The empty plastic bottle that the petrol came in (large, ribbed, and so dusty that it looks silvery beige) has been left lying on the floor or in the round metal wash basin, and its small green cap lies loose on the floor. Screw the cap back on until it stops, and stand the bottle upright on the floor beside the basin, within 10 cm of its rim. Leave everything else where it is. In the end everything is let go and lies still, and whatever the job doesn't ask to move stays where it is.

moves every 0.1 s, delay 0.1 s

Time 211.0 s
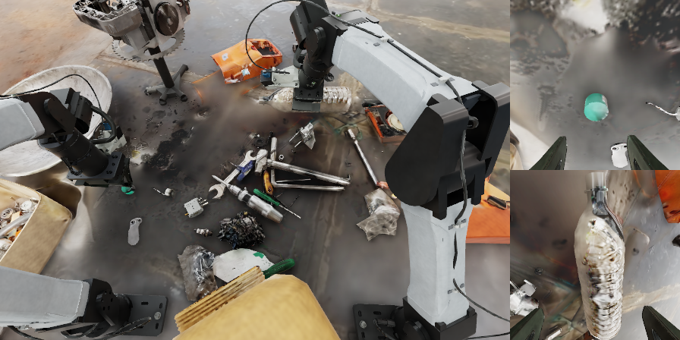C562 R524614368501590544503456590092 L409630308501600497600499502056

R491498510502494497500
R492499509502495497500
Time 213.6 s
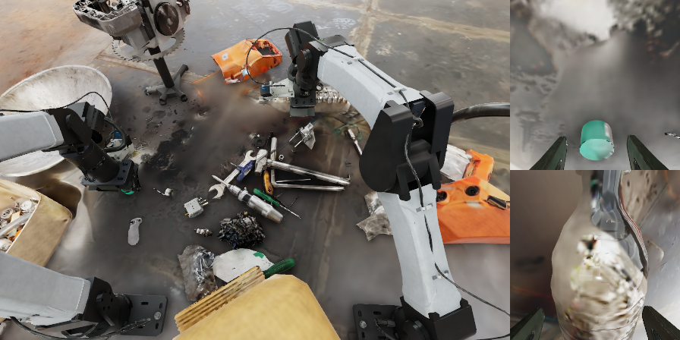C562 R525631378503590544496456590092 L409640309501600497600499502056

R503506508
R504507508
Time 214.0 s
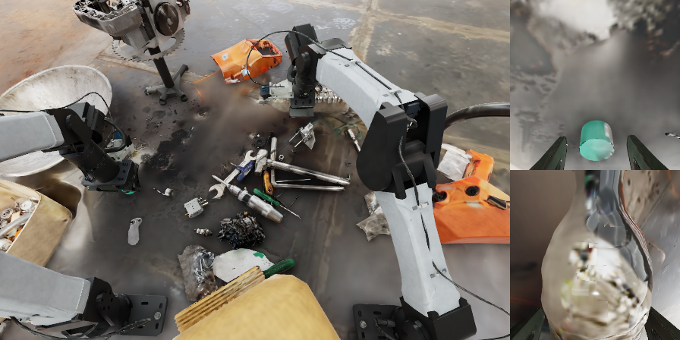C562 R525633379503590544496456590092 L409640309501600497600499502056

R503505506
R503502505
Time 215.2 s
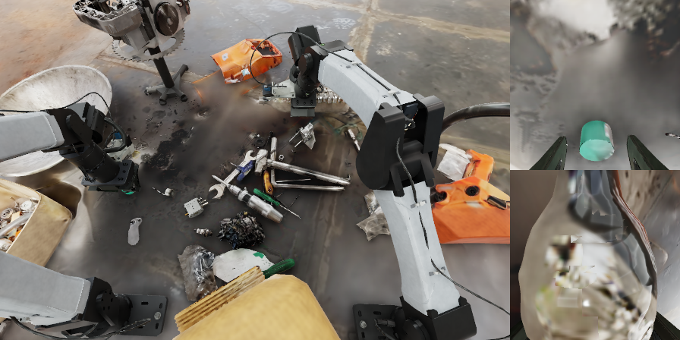C562 R526634381501590545498455590092 L409640309502600497600499502056

hold
R499501499499501499491 L500499500500500500491
R500501499499501499491 L500499500500500500491
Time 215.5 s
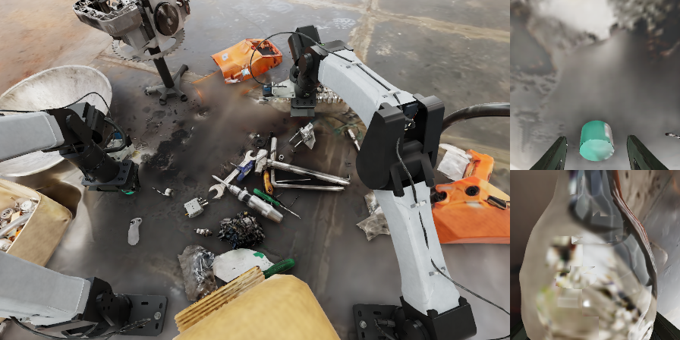C562 R526634381501590544498456590086 L409640309502600497600499502050

R500500499500501499482 L500499500500500500482
R500499499500500499482 L500499500500500500482
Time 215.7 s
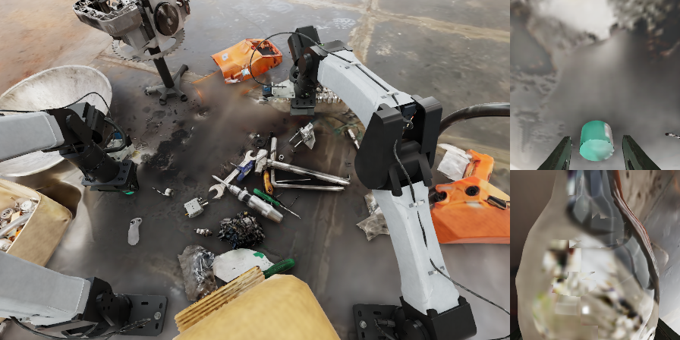C562 R526635381501590544498456590077 L409640309502600497600499502041

R501498499500500499482 L500499500500500500482
R501498499500501499482 L500499500500500500482
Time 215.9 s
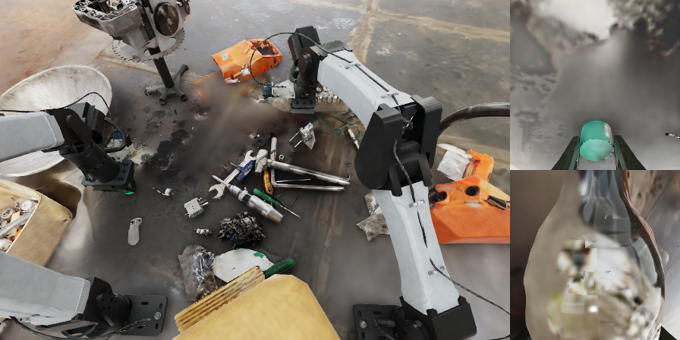C562 R526635381501590544498456590075 L409640309501600497600499502027

R501498499500501500482 L500499500500500500483
R502498499500501500491 L500499500500500500483
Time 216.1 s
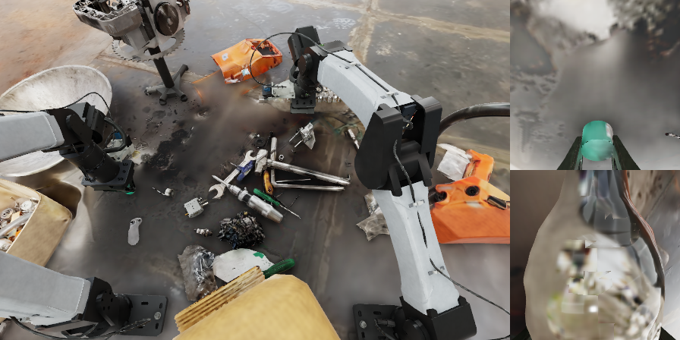C562 R526635381501590544498456590074 L409640309502600497600499502026

R501498499500501500491 L500499501500500500491
R501499499500500500491 L500499501500500500491
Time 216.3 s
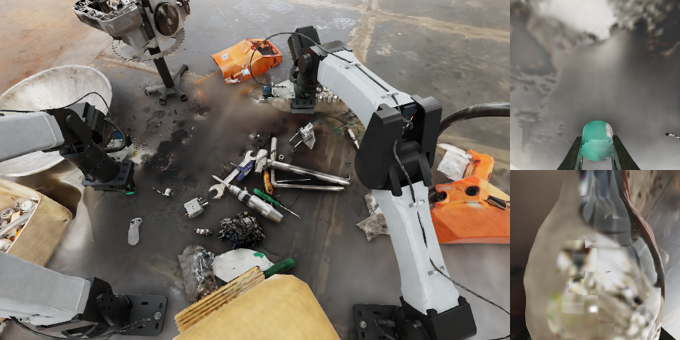C562 R526635381501590544498456590074 L409640309501600497600499502026

R501482495 L500481501501500500491
R500466490501500502490 L501463502
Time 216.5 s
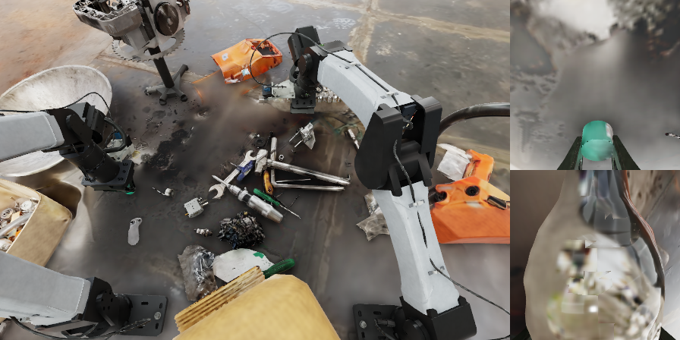C562 R526635381502590544498456590074 L410640308502600495600498502026

R496451485505498506490 L508448509506497498490
R492438483510497510490 L514440517513493497490
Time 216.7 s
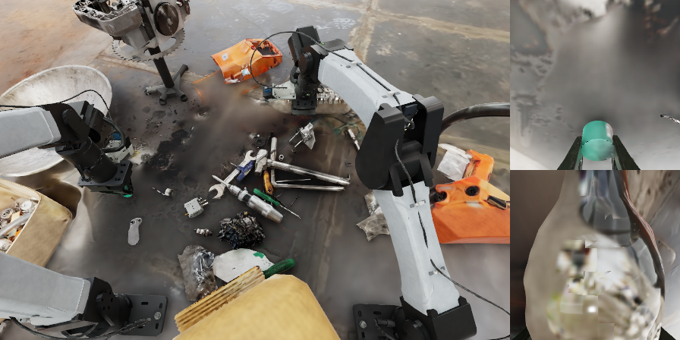C562 R527633377502591541497459591074 L410634307502600492600498502026

R484431478514495516490 L526441518516489494490
R478432472516493521490 L535445516517485490490
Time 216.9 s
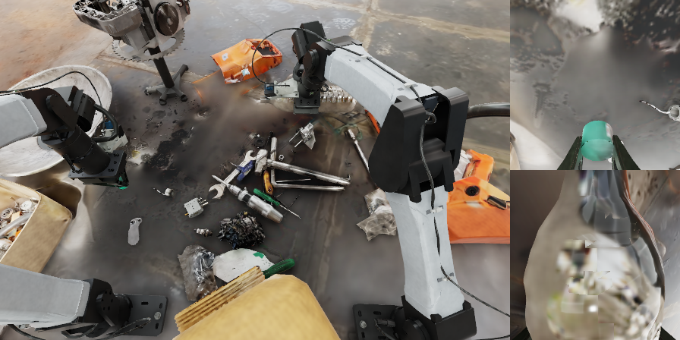C562 R526624375497588548499452588074 L413625309503600499600497506026

R474443466515491523490 L541446515517483487490
R472454462513489523490 L543446513516481485490
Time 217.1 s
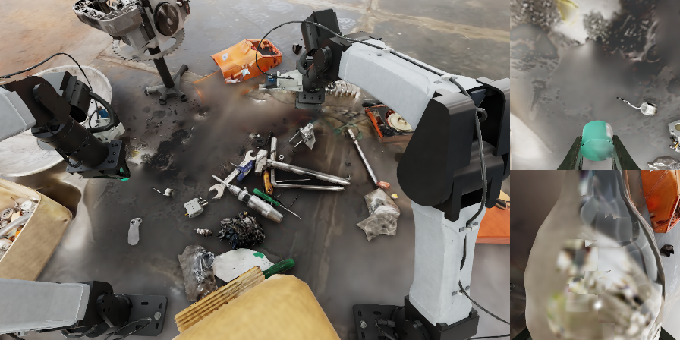C562 R523613370484579559503441581074 L420616312509599509598490514026

R472464463510489522490 L541449512514482484490
R474470465509489521490 L538453511512483484490
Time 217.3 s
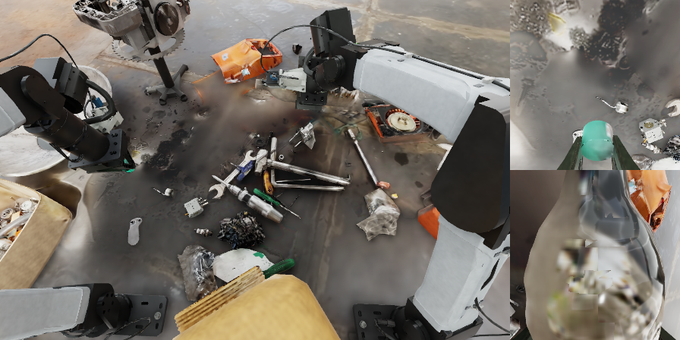C562 R521610366476575562504437578074 L424611313513598515597484520026

R478474472508491518490 L531461508510486486490
R480476473509491518490 L532461507509487485490
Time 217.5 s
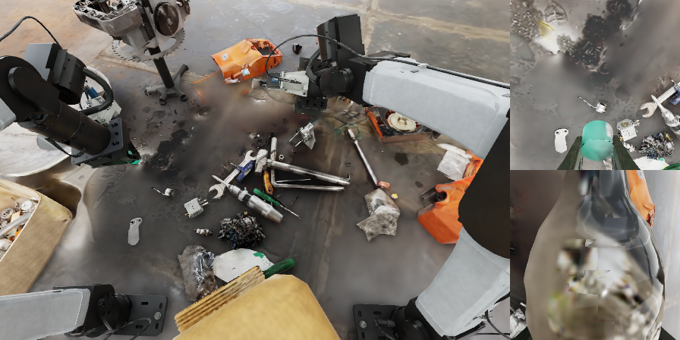C562 R519607361466568565508433574074 L430605314519596521593476528026

R479475473510491518490 L533459506508488484490
R481478473508491516490 L530461506508490485490
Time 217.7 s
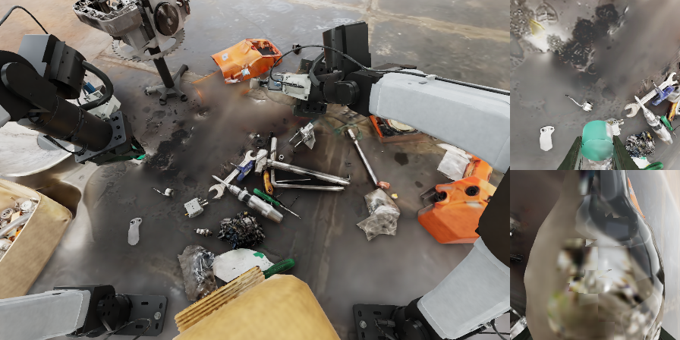C562 R517605359461563568511430571074 L433602315522594524591471531026

R481477472508490517490 L531461506507490484490
R481476472510490518490 L533460506507490483490
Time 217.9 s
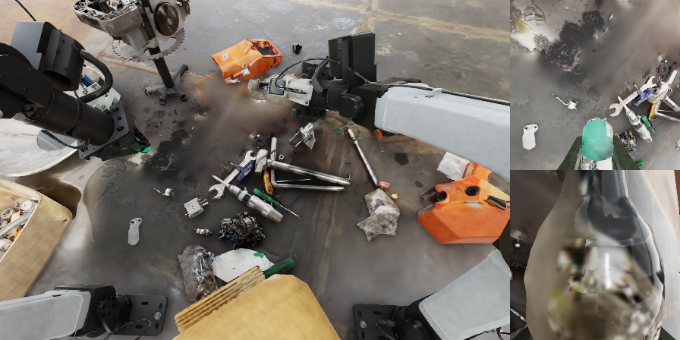C562 R516603356455556569514428568074 L437597316527592528587465535026

R483479473508491516490 L531462505506491484490
R483480472508491517490 L532460506507491482490
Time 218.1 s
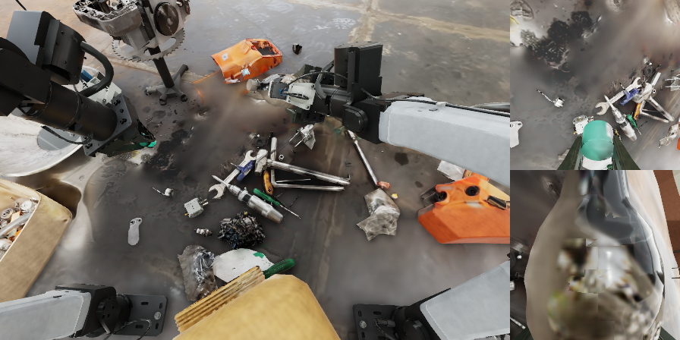C562 R514601353448548571517425564074 L442593317532590530582458538026

R482478471509490518490 L534458507507491481490
R484481472507491516490 L531462505506493482490
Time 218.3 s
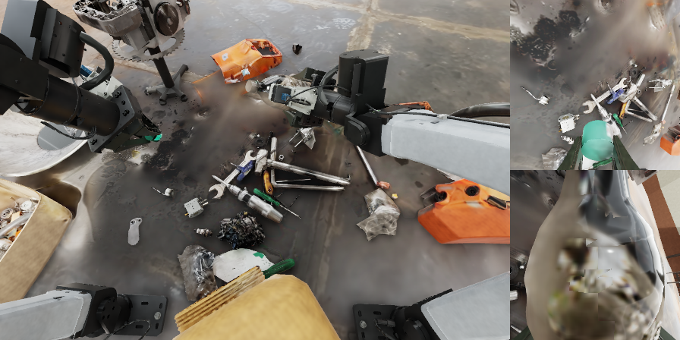C562 R513599350443539572522423559074 L446589318537587534577451541026

R487486479503492510490 L533462504504493481490
R490488486502494506490 L536461504503493480490
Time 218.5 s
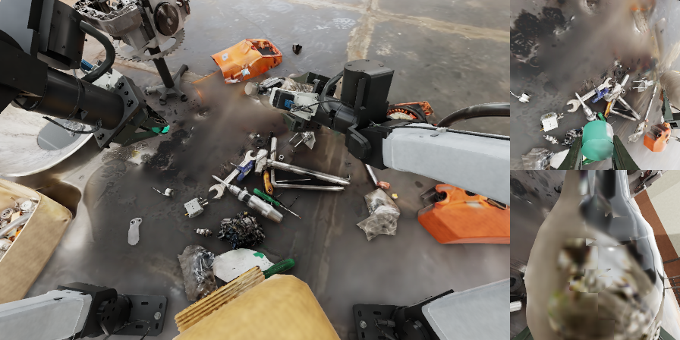C562 R511598347439535571524423559074 L451586319542583537572445543026

R493487490502496504490 L533464504503495482490
R494487491502497504490 L534465504502495481490
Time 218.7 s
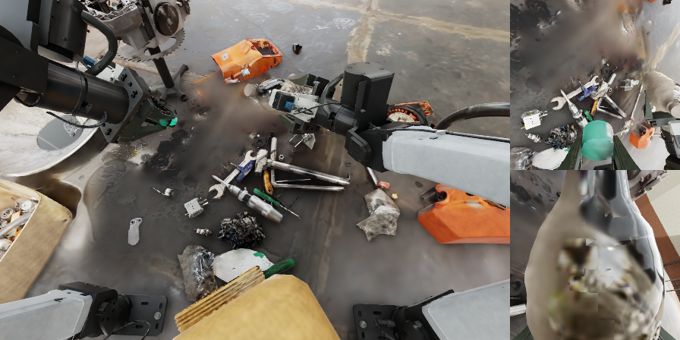C562 R511598347438535570525424560074 L456582321547579539565439545026

R494487492503497503490 L537466504500496480490
R494487492503497503490 L534469503500497482490
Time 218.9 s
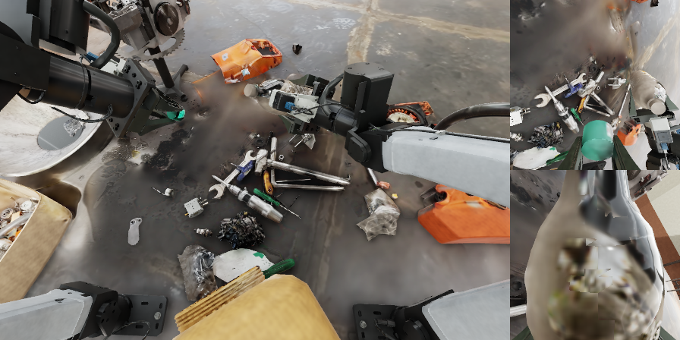C562 R511598346437534570525424560074 L461578322553574541559433546026

R495489494502497502490 L534472503498497481490
R497494496 L533477504497498482490
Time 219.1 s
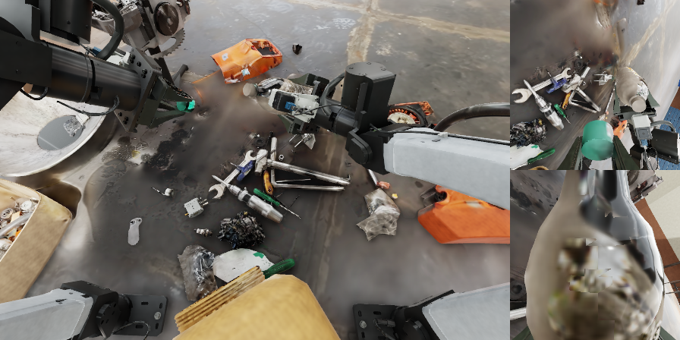C562 R510596345436532570525423559074 L466574323558570543552428546026

R499498498 L533478504496498483490
L525481502497499487490
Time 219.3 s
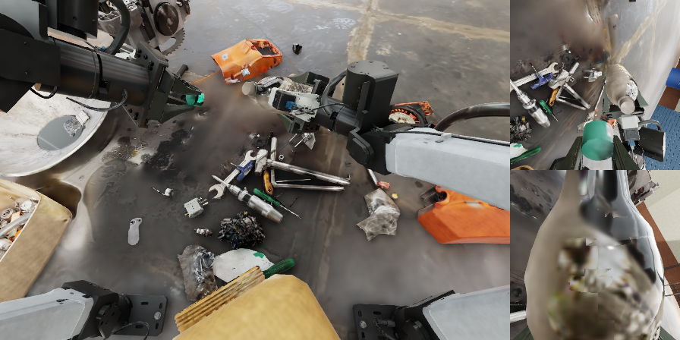C562 R509595345435531569525423559074 L471572324563565542546425548026

L521487503498499490490
L518491504499500492490
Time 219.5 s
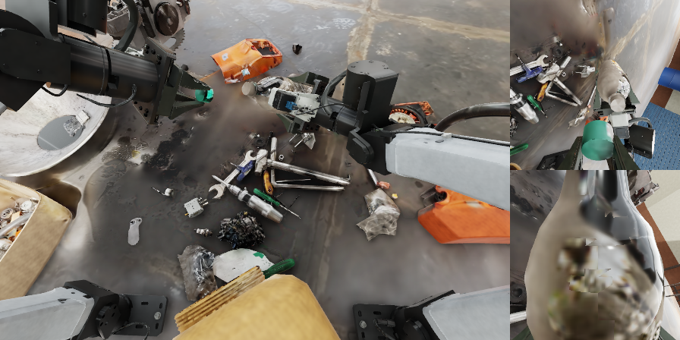C562 R509595345435531569525423559074 L474571324565563542541424550026

L517495505499501494490
L515497504499501495490
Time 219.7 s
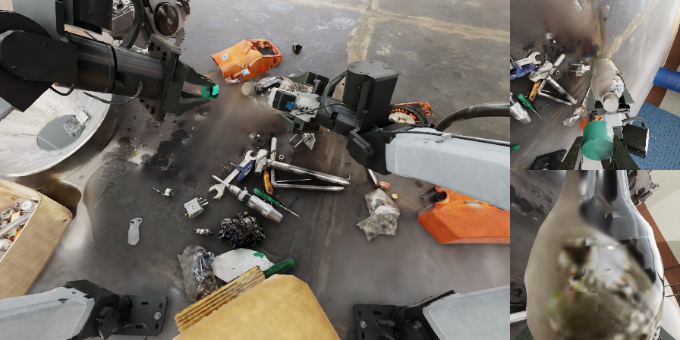C562 R509595345435531569525423559074 L476571325567562542539423551026

L514497503500501496490
L512497502501501497490
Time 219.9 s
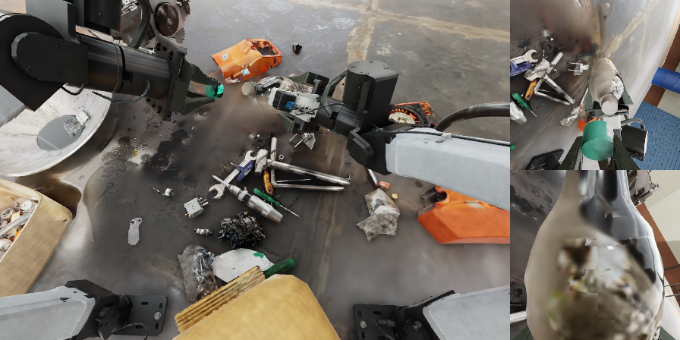C562 R509595345435531569525423559074 L478571326567561542538423551026

L511498502500501497490
L511500503
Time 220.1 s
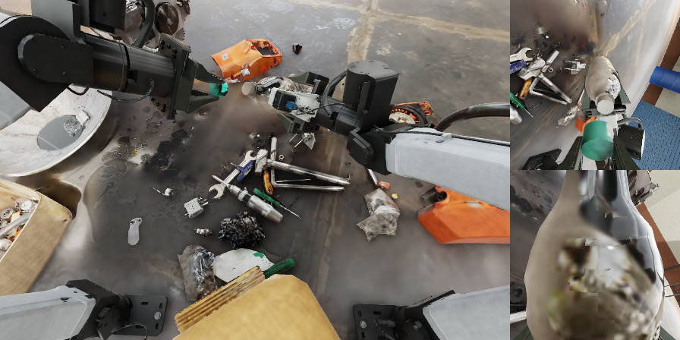C562 R509595345435531569525423559074 L479571326568559542537422551026

L509501503
L506500501
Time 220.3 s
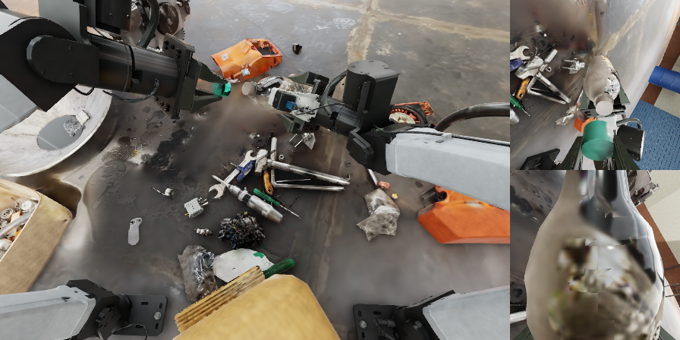C562 R509595345435531569525423559074 L481572327569560541536422552026

L503497501
L503497501
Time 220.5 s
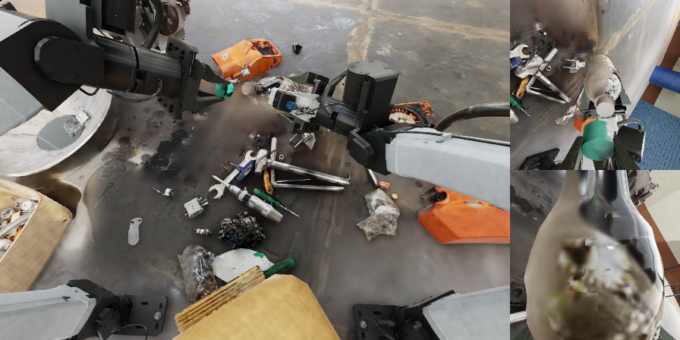C562 R509595345435531569525423559074 L481572327569560541536423552026

L503497500
L503497500
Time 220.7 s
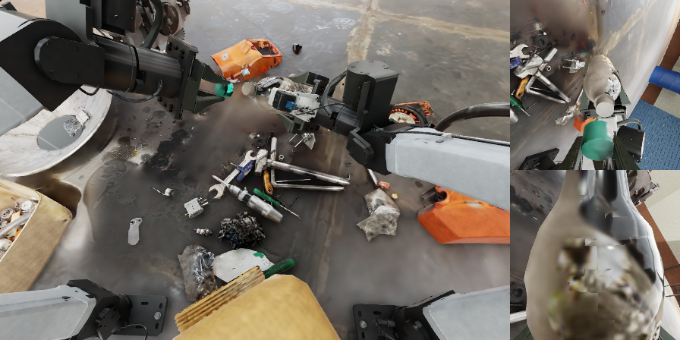C562 R509595345435531569525423559074 L481572327569559541536422552026

L502498500
L501498501
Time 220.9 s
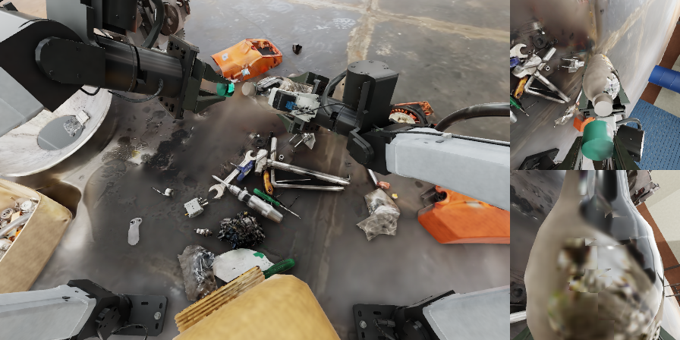C562 R509595345435531569525423559074 L482572327569559541536422551026

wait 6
L500498500
L500498500
L504500502
L508502505
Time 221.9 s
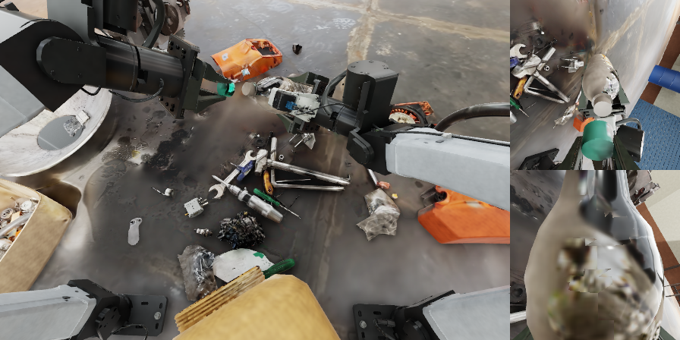C562 R509595345435531569525423559074 L482571327569559542536422551026

L511505506
L511507507
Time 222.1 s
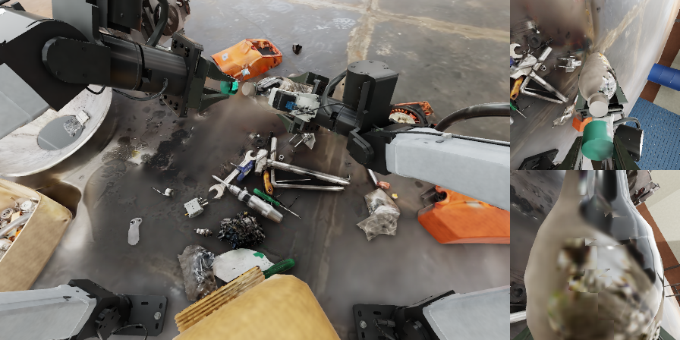C562 R509595345435531569525423559074 L484572328570558541536421549026

L510507507
L509506507
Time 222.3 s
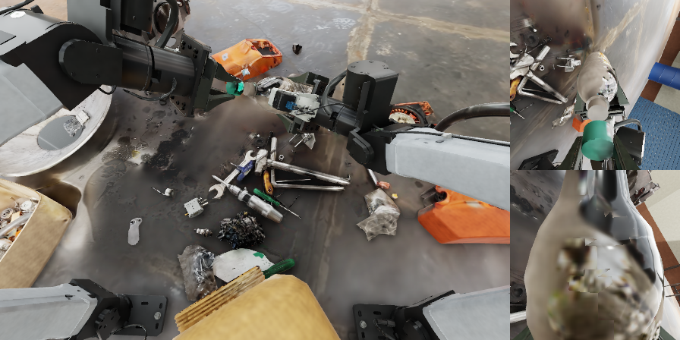C562 R509595345435531569525423559074 L487573329570558541537421550026

L505505505
L503505504
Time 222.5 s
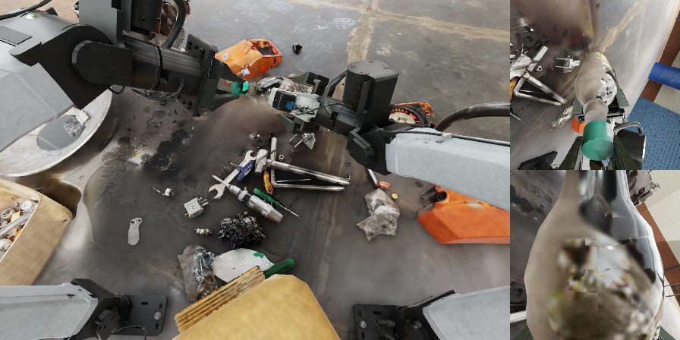C562 R509595345435531569525423559074 L488574330570558541537421550026

L503504504
L504505504
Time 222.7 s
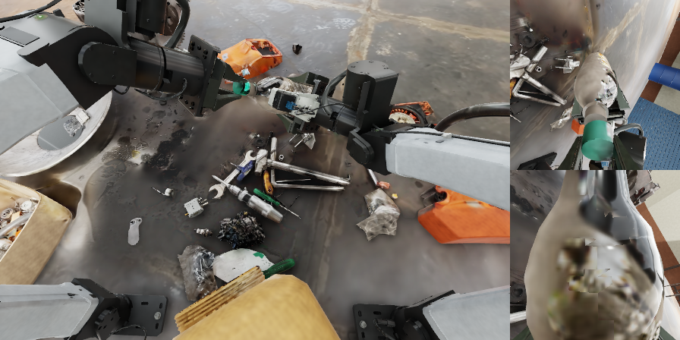C562 R509595345435532569525423559074 L488574331570559542536421550026

L505506504
L507505503
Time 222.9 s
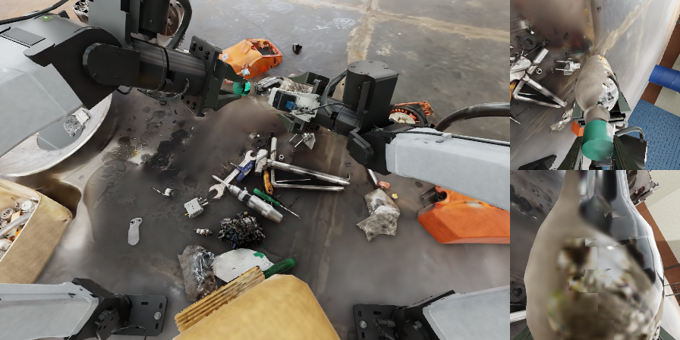C562 R510595345435531569525423559074 L489575331569559542537422550026

L506503502
L504502500
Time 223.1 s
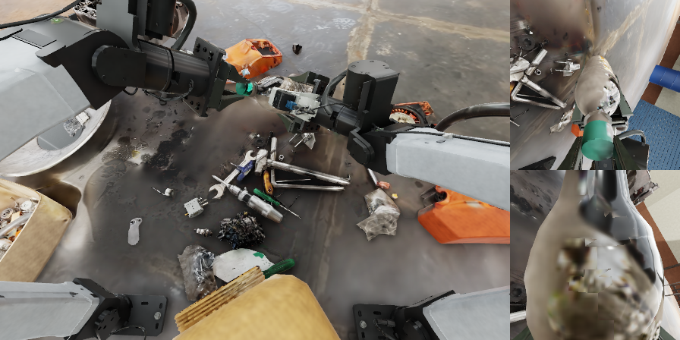C562 R510595345435531569525423559074 L490576332569559542537422550026

L502500500
hold
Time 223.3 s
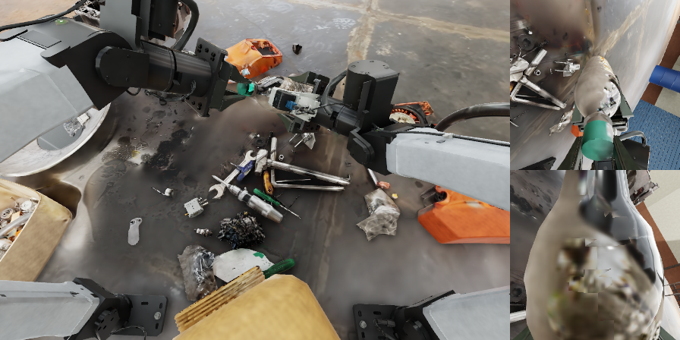C562 R510595345435531569525423559074 L490576332569559542537422550026

hold
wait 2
L504502501
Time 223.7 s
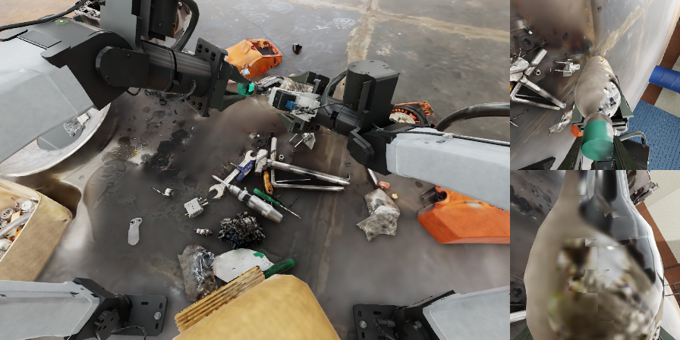C562 R510595345435531569525423559074 L490576332569559542536422551026

L507505503
L510507505
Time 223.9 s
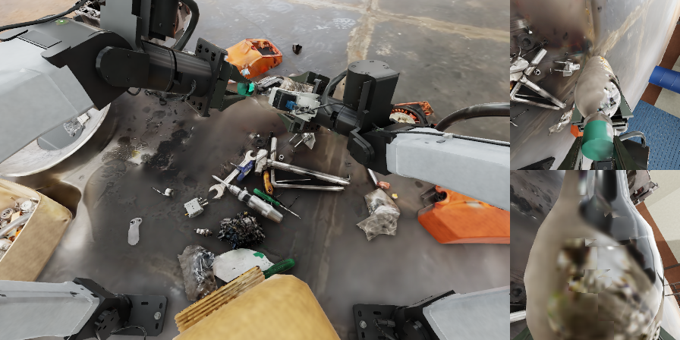C562 R510595345436531570526423558074 L490576333569559542536422551026

R497501499 L511510505
R495500498 L509509503
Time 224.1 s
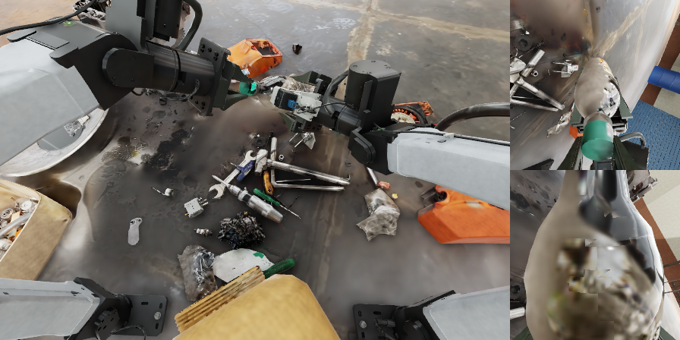C562 R512595346438532571527423558074 L491577334569558543535421550026

R492499496501496501490 L507507500506507504490
R491498495501496501490 L506507499512513508490
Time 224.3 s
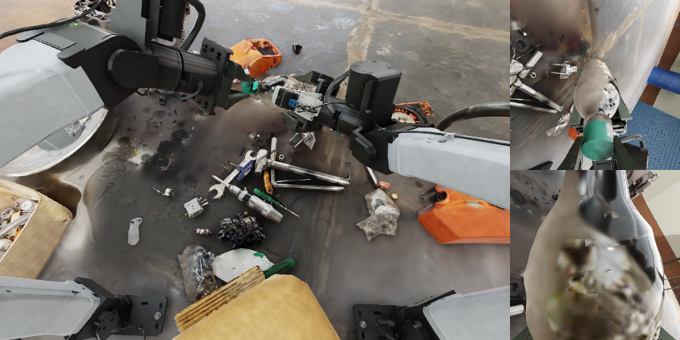C562 R512595346438532572527423558074 L492577334569558543536421550026

R491498495501496501490 L506507499518518512490
R491499495501496501490 L506507498522521515490
